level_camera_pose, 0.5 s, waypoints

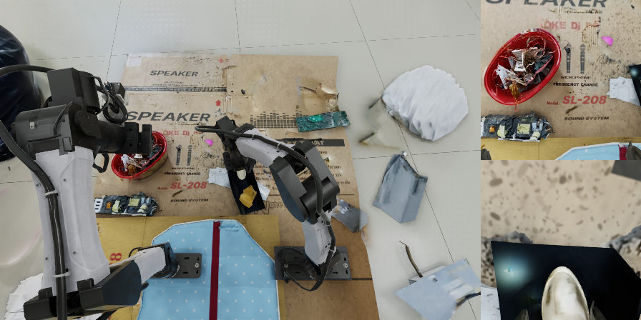R -12 809 327, -3 100 8, 97 1 25, 40. L -265 512 274, 0 91 41, 100 0 1, 92. Camera 834, -1 92 40, 100 1 0
R497702332497600508597501525040 L434628319500591541600500501092

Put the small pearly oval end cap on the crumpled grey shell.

R498703330499600505597500525020
